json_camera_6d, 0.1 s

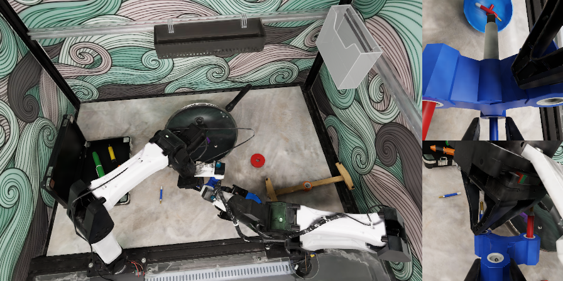R 16 160 795, -59 -27 76, 46 -89 4, 24. L -36 149 839, 38 62 69, -7 76 -65, 24. Camera 968, -3 -52 -86
{"right": {"position": [0.016, 0.160, 0.795], "rotation": [-0.663, -0.366, -0.653, 0.456, -0.889, 0.036], "gripper": 0.024}, "left": {"position": [-0.036, 0.149, 0.839], "rotation": [0.924, -0.194, -0.330, -0.071, 0.760, -0.646], "gripper": 0.024}}

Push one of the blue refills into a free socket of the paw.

{"right": {"position": [0.016, 0.160, 0.795], "rotation": [-0.662, -0.367, -0.654, 0.458, -0.888, 0.036], "gripper": 0.000}, "left": {"position": [-0.038, 0.143, 0.834], "rotation": [0.923, -0.195, -0.333, -0.073, 0.759, -0.647], "gripper": 0.024}}
